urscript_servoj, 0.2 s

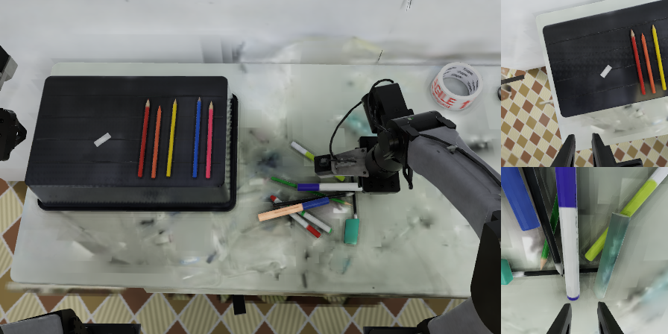R joints 15 99 65 -49 -1 -77, 316 -218 56, 11 6 -99, 99 3 11, 27. L joints 15 82 97 -82 12 25, 296 356 278, 39 -9 -91, -21 -98 0, 18. Camera 9 -4 877, 37 1 -93, 1 -100 -1
servoj([0.2575, 1.7237, 1.1399, -0.8520, -0.0137, -1.3443]) # right
rq_move(181) # right
servoj([0.2571, 1.4334, 1.6898, -1.4386, 0.2035, 0.4305]) # left
rq_move(205) # left

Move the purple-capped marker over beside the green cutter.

servoj([0.2574, 1.7435, 1.1449, -0.8584, -0.0071, -1.3448]) # right
rq_move(204) # left
